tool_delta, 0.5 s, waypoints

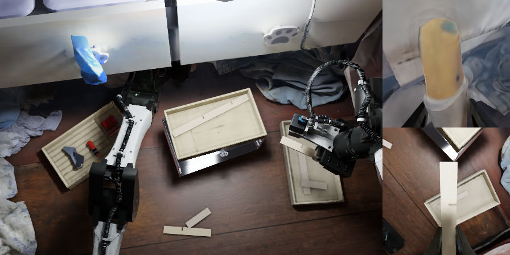R 275 762 201, -23 97 10, 44 1 90, 17. L -14 900 536, 57 32 75, 82 -20 -54, 49. Camera 967, 0 95 32, 100 0 0

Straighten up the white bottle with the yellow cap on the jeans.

R500500500500500500494 L500500500500500500487
